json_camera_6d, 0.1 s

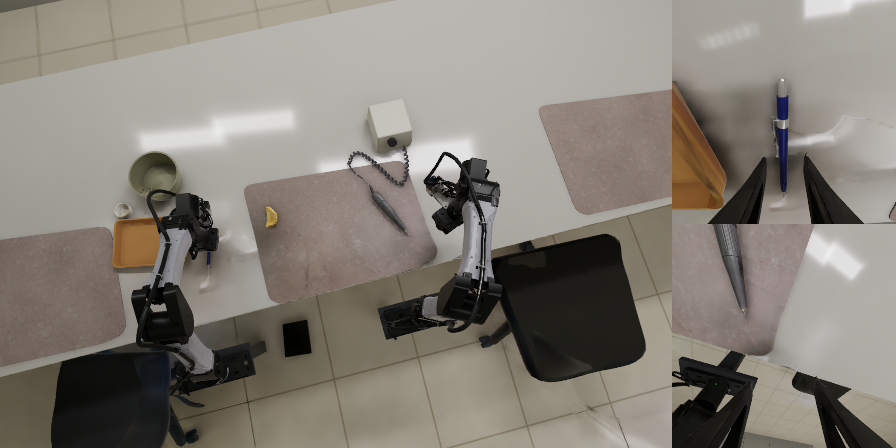R 314 -12 1129, -2 23 97, 81 -57 15, 61. L -391 62 1234, 0 23 97, 100 0 0, 34. Camera 1243, 1 -22 -98
{"right": {"position": [0.314, -0.012, 1.129], "rotation": [-0.587, -0.790, 0.181, 0.810, -0.567, 0.151], "gripper": 0.061}, "left": {"position": [-0.391, 0.062, 1.234], "rotation": [-0.002, -0.974, 0.228, 1.000, -0.002, 0.000], "gripper": 0.034}}

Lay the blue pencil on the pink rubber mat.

{"right": {"position": [0.314, -0.008, 1.123], "rotation": [-0.621, -0.764, 0.175, 0.784, -0.603, 0.147], "gripper": 0.061}, "left": {"position": [-0.391, 0.064, 1.240], "rotation": [-0.010, -0.971, 0.240, 1.000, -0.010, 0.001], "gripper": 0.034}}
